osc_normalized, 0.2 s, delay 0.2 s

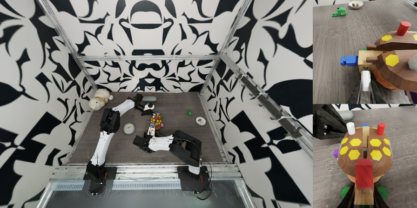R 273 -41 59, 84 -21 -49, -24 -97 0, 26. L 431 -32 58, -21 -84 -51, -97 24 -1, 13. Camera -54 -57 801, 63 -1 -78, -1 -100 1

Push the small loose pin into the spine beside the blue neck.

[0.000, 0.000, 0.000, 0.000, 0.000, 0.000, 1.00, -0.008, -0.031, -0.001, 0.007, 0.003, 0.014, 1.00]
